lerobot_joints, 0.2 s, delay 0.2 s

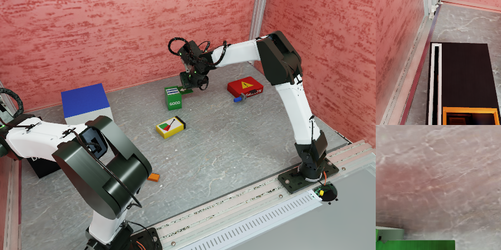R joints 24 124 97 -26 16 21, 527 -121 89, 64 -2 -77, -4 -100 0, 18. L joints 37 69 52 -16 22 14, 333 479 224, 84 17 -52, 20 -98 0, 40. Camera -322 261 701, 68 -30 -67, -41 -91 -1
{"right_j1.pos": 24.2, "right_j2.pos": 124.4, "right_j3.pos": 97.4, "right_j4.pos": -25.9, "right_j5.pos": 16.5, "right_j6.pos": 21.1, "right_grip.pos": 19, "left_j1.pos": 37.4, "left_j2.pos": 69.1, "left_j3.pos": 51.9, "left_j4.pos": -16.2, "left_j5.pos": 21.9, "left_j6.pos": 14.1, "left_grip.pos": 42}

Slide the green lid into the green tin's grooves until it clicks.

{"right_j1.pos": 26.9, "right_j2.pos": 126.9, "right_j3.pos": 102.2, "right_j4.pos": -30.3, "right_j5.pos": 17.7, "right_j6.pos": 23.2, "right_grip.pos": 12, "left_j1.pos": 37.4, "left_j2.pos": 69.1, "left_j3.pos": 51.9, "left_j4.pos": -16.2, "left_j5.pos": 21.9, "left_j6.pos": 14.1, "left_grip.pos": 43}
